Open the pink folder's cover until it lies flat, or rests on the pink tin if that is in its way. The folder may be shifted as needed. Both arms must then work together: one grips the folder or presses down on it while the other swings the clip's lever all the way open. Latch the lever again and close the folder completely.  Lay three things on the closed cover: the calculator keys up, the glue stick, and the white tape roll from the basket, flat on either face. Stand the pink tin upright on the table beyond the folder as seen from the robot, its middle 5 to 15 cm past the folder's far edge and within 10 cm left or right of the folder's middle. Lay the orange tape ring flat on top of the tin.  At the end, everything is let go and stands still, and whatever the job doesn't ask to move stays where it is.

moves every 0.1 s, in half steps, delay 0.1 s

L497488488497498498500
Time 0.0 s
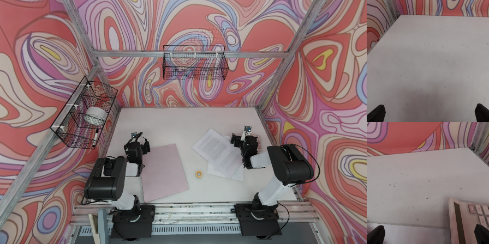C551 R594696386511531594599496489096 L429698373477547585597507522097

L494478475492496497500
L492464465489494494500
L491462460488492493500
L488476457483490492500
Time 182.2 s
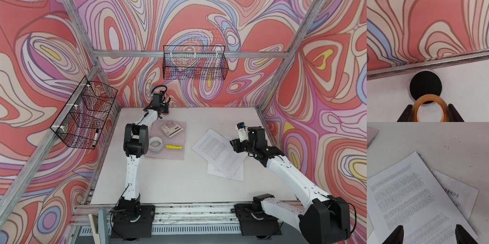C551 R574677362479568570595498531056 L466692446512565575599500483038

L502504517
L500506516
L500506513
L499504507
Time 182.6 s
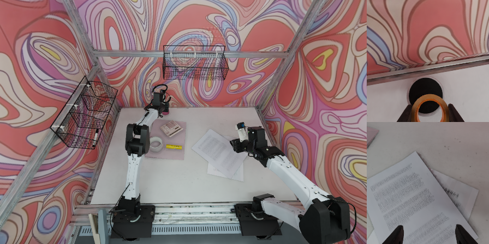C551 R574677362479568570595498531056 L467692449512565575599500483038

hold
hold
hold
L499496502
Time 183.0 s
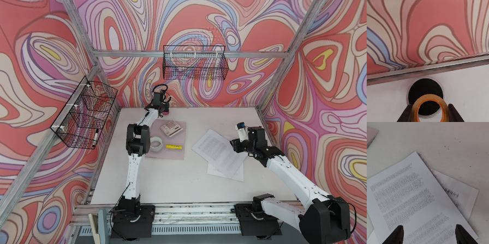C551 R574677362479568570595498531056 L467693449512566574599500483038

hold
hold
hold
hold
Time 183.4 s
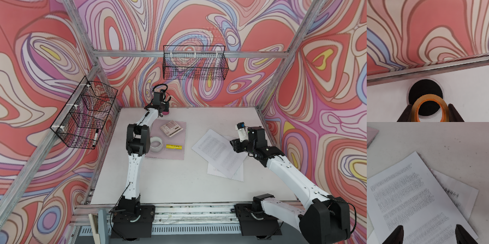C551 R574677362479568570595498531056 L467692449512566574599500484038

L498506506
L499512512497500500500
L498518516
L497522513494498501500
L497524510493498502500
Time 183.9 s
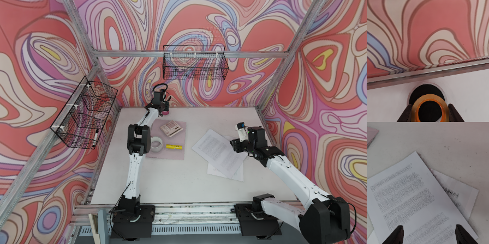C551 R574677362479568570595498531056 L467693452512566574599500484038

L497522510493498502500
L498522509
L498522503
L497520500
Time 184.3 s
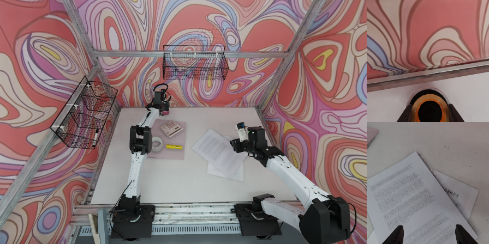C551 R574677362479568570595498531056 L467697454511567573599500485038

L497518500
L499516502
L499516502
L502512501
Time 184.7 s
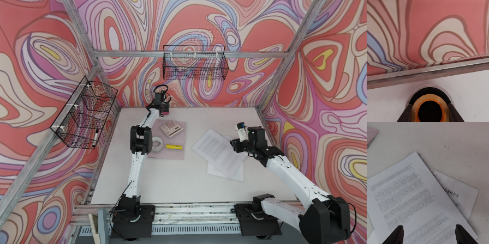C551 R574677362479568570595498531056 L466700454511569572599500485038

L502512501
L502512501
L502510501500502500539
L502512501500502500539
L500512500500500500522
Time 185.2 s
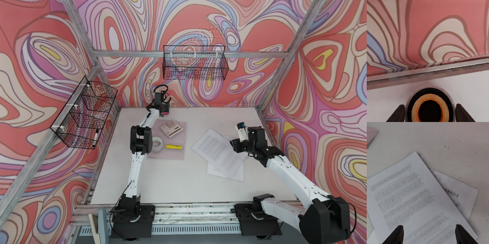C551 R574677362479568570595498531056 L466700454511568572599500485065

L500508500
L498504499
hold
hold
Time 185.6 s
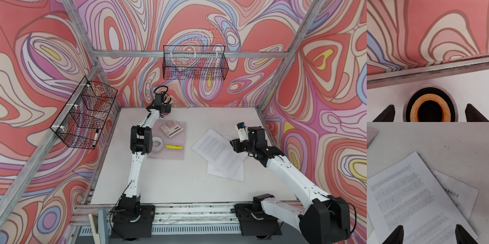C551 R574677362479568570595498531056 L466701454511568572599500485076

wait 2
L500496500
L500496500
L500494500
L500494500
L500494500
L500496500
L500496500
L500496500
L500496500
L500496500
L499474489
L498450480
L495428468
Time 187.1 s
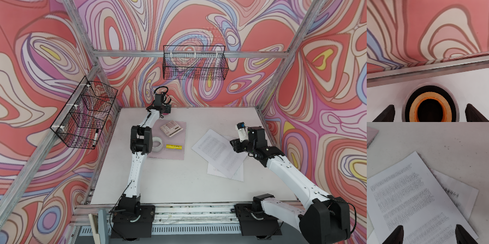C551 R574677362479568570595498531056 L466704453511570571599500485076

L493392464506500499500
L485386448511500499500
L478398434511500499500
L477428441511498499500
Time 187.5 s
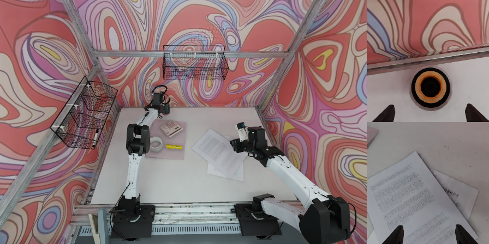C551 R574677362479568570595498531056 L464696445510572569599500485076

L477436449513498500500
L479442446514500498500
L482448448511500499500
L481436447514500498500
